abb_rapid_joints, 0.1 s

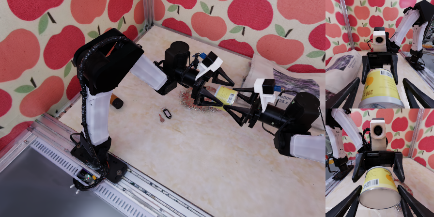R joints 22 113 52 56 -68 -1, 341 5 171, 0 100 -3, 100 0 -7, 74. L joints -17 109 49 57 73 -1, 340 32 188, -1 -100 -2, -100 1 5, 91. Camera -96 -13 696, 47 29 -83, 52 -86 -1
T_ROB_R: MoveAbsJ [22.5,113.1,52.3,56.3,-67.6,-0.9], vmax, fine, tool0;
T_ROB_R: g_MoveTo 73.7;
T_ROB_L: MoveAbsJ [-16.6,108.6,49.3,57.4,73.4,-0.7], vmax, fine, tool0;
T_ROB_L: g_MoveTo 91.2;

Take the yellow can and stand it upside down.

T_ROB_R: MoveAbsJ [21.1,110.9,51.6,57.5,-67.5,-0.3], vmax, fine, tool0;
T_ROB_R: g_MoveTo 33.5;
T_ROB_L: MoveAbsJ [-12.9,107.9,47.8,56.2,75.6,-0.5], vmax, fine, tool0;
T_ROB_L: g_MoveTo 91.9;
